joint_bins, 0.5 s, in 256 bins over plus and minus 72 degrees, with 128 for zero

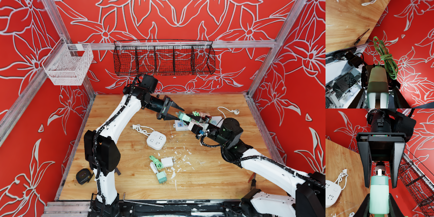R joints 33 70 38 32 -23 -46, 306 -40 297, 59 81 1, 55 -41 72, 26. L joints -21 110 110 -62 63 -70, 324 -6 305, -16 -90 -39, 56 -42 72, 42. Camera -134 63 880, 65 1 -76, -1 -100 -1

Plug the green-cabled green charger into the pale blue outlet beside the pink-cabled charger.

127 127 129 124 128 130 0 137 129 138 100 126 150 116
